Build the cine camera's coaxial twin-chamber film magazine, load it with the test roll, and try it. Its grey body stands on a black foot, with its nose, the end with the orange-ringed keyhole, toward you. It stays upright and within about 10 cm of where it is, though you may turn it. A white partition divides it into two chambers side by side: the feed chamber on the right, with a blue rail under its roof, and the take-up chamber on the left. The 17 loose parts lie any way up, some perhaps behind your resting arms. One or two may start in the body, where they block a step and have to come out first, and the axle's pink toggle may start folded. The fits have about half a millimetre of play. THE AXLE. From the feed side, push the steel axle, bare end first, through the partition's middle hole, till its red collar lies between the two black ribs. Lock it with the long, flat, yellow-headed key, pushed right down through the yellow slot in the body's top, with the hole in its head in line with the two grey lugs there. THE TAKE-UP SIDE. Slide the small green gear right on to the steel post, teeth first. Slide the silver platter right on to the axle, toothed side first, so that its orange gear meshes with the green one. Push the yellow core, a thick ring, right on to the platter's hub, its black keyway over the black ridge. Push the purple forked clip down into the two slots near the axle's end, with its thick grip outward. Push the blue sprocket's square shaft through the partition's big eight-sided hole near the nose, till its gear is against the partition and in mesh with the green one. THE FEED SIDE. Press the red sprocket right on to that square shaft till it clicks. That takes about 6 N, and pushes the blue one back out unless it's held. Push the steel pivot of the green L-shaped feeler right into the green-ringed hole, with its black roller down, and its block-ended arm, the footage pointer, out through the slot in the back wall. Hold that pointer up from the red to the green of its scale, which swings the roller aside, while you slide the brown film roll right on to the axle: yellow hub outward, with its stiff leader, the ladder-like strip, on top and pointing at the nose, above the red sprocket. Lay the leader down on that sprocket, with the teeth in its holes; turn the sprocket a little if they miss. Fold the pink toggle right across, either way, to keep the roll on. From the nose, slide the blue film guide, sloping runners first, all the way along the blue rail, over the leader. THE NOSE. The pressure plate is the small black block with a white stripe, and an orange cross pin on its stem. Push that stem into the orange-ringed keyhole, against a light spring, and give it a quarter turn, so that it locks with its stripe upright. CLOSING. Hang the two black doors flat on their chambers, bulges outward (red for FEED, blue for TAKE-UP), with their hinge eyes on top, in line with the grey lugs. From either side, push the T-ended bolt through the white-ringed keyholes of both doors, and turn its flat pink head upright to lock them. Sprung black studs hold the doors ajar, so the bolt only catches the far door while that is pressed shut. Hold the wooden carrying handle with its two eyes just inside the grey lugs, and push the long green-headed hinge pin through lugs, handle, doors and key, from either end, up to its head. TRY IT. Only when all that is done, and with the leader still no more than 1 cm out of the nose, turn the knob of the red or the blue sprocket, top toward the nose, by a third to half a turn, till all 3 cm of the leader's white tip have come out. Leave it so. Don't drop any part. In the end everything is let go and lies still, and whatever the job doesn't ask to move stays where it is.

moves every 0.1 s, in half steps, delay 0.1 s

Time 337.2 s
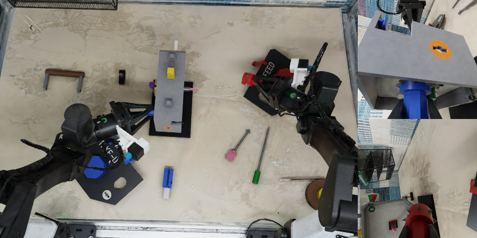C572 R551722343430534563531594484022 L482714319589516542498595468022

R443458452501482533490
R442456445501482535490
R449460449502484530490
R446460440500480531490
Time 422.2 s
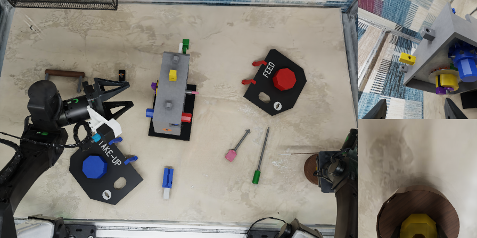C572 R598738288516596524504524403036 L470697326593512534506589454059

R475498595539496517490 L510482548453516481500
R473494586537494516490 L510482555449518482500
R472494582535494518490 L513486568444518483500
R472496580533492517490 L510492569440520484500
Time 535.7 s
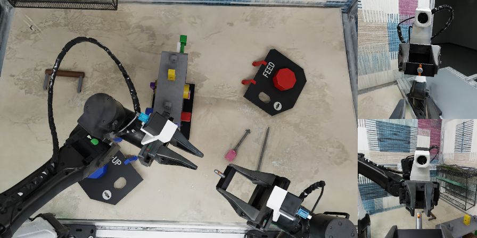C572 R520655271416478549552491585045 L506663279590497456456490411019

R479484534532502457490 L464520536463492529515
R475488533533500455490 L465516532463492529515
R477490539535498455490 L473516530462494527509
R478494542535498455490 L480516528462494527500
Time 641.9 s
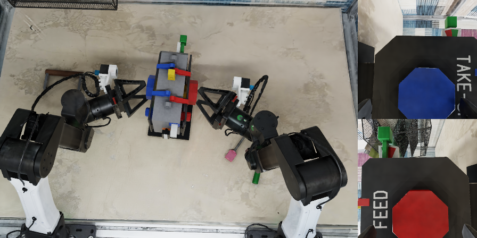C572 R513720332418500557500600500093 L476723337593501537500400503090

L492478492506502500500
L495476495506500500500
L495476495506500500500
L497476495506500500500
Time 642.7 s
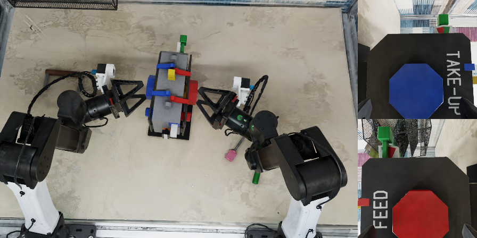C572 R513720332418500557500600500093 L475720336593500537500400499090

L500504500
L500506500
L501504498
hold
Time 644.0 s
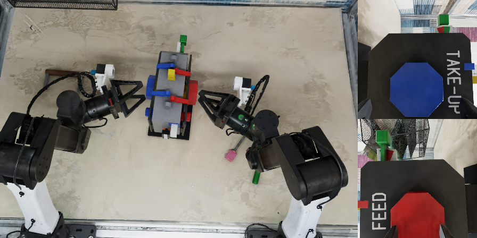C572 R515721333418502557500600498026 L475720335593500537500400500090

R501472504504498501480
R499478502
R499480502
R499480502
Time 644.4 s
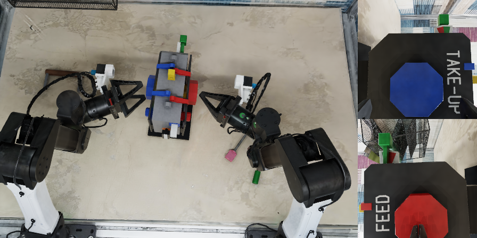C572 R515720333418502557500600498002 L475720335593500537500400500090

R499478502
R495480503
R491486504
R489496503
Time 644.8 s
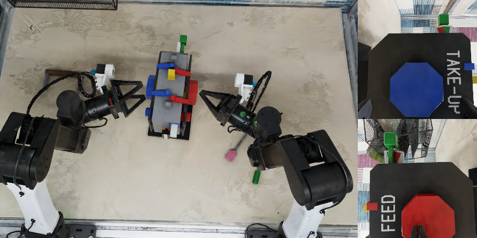C572 R514718334418500557500600500002 L475720335593500537500400500090

R491500504
R491502504
R489502503
R487504503
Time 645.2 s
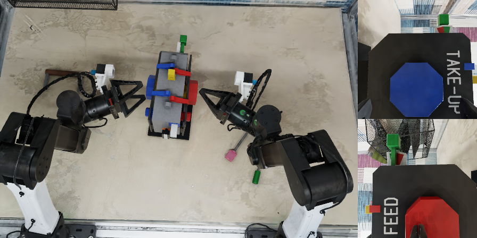C572 R514717334418500557500600500002 L475720335593500537500400500090

R487506503
R487506503
R489508503
R488510505
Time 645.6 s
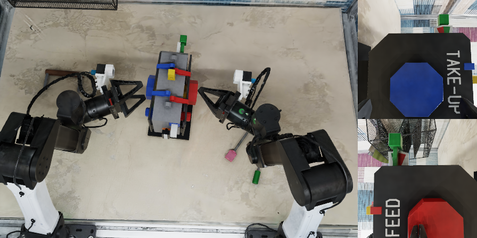C572 R513716335417499556500600501002 L475720335593500537500400500090

R488510505
R489512503
R491514502
R499516502
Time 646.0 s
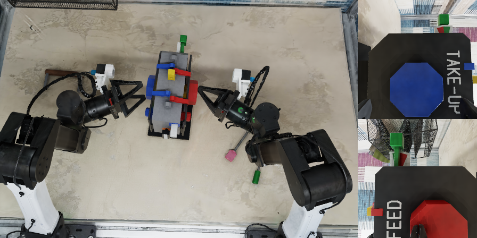C572 R513716335417499556499600501002 L475720335593500537500400500090

R505516503
R507516504
R508516502
R515516500
R519516499
R519516497
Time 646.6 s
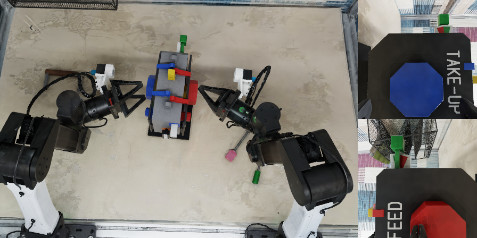C572 R515716336418499557500600501002 L475720335593500537500400500090

R518516494
R517516490
R518516488
R514516487
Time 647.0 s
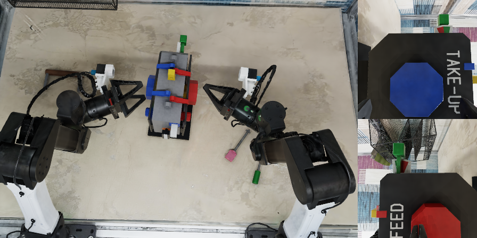C572 R518716337418499557500600501002 L475720335593500537500400500090

R507512489
R501510490
R499508489
R501510490
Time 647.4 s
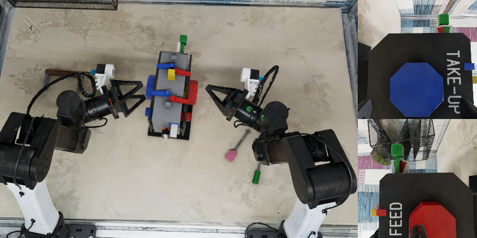C572 R519716336418500557500600500002 L475720335593500537500400500090

R501510490
R500508492
R499504496
hold
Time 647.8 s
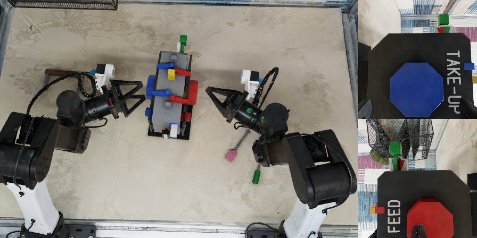C572 R519717335418500557500600500002 L475720335593500537500400500090

hold
R498504499
R500504500
R500504500
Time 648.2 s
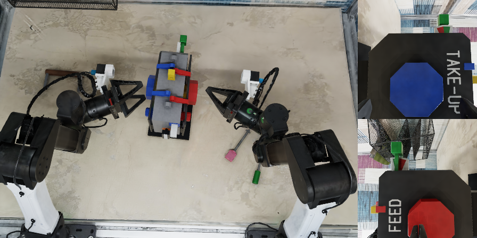C572 R519717335418500557500600500002 L475720335593500537500400500090

R500504500
R500504500
R500504500
R500504500
hold
R491508494499500502540
R482514489499498502540
R484512490499498502540
R482510489499500502540
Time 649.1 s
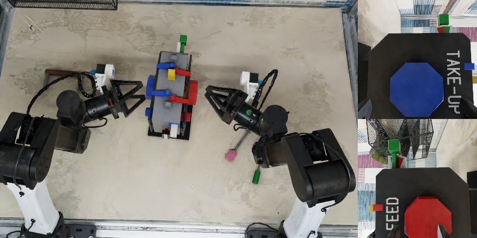C572 R517719334417500555499600499050 L475720335593500537500400500090

R486504490501502502537
R486506490503502503518
R486510492
R488508493
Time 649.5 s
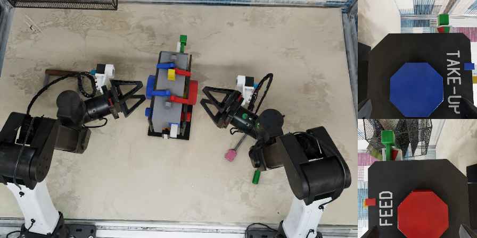C572 R515720332416499555498600499087 L475720335593500537500400500090

R488506493501502502500
R489502495
R492502498
R496500501
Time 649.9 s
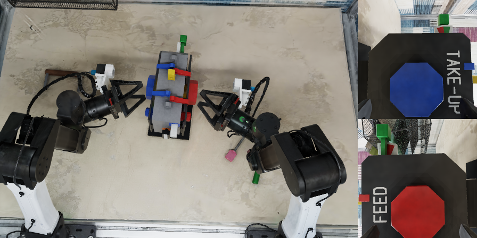C572 R514721330416499555498600499087 L475720335593500537500400500090

hold
hold
hold
hold
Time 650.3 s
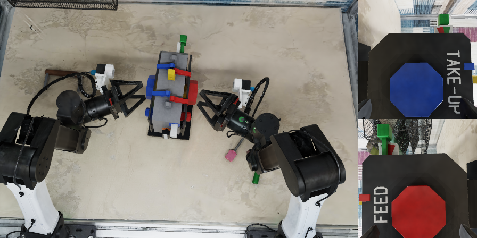C572 R514721330417498555498600500087 L475720335593500537500400500090

hold
hold
hold
hold
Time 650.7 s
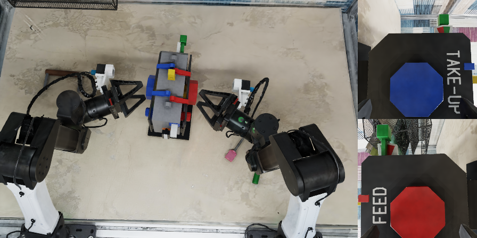C572 R514721331417498556498600500087 L475720335593500537500400500090

R490500508
R482498514
R481498516
R482494522
R486498523500504500500
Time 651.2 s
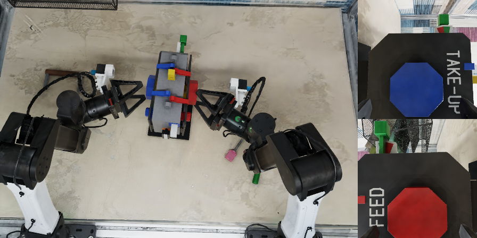C572 R511721331417497555497600501087 L475720335593500537500400500090

R486500523
R487502519
R487502519
R487502519
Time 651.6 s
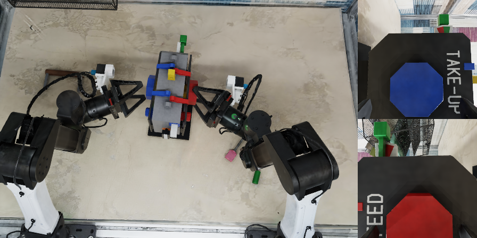C572 R509721333417497556497600501087 L475720335593500537500400500090

R485502519
R490502516
R494502513
R497502512
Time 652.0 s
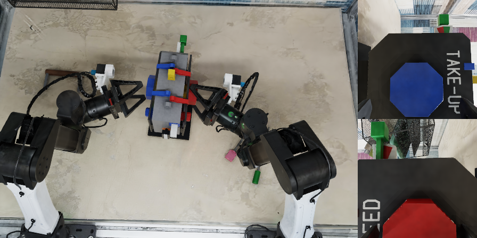C572 R507721334417497556497600501087 L475720335593500537500400500090

R497502510
R497500510
R498500508
R499502504
